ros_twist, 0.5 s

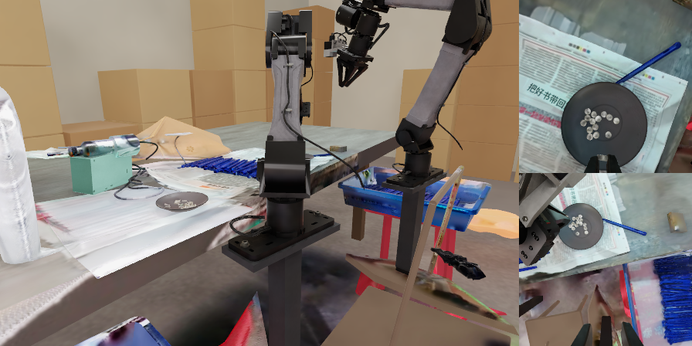R 245 -257 261, 41 -1 -91, -2 -100 0, 24. L 372 -178 109, 29 -42 -86, -80 -60 3, 8. Camera -369 628 267, 73 -63 -27, -66 -75 -2

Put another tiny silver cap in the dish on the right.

right_twist: {linear: {x: 0.000, y: 0.000, z: 0.000}, angular: {x: 0.00, y: 0.00, z: 0.00}}
right_gripper: {position: 0.025}
left_twist: {linear: {x: 0.002, y: -0.038, z: -0.109}, angular: {x: 0.01, y: 0.01, z: 0.00}}
left_gripper: {position: 0.005}
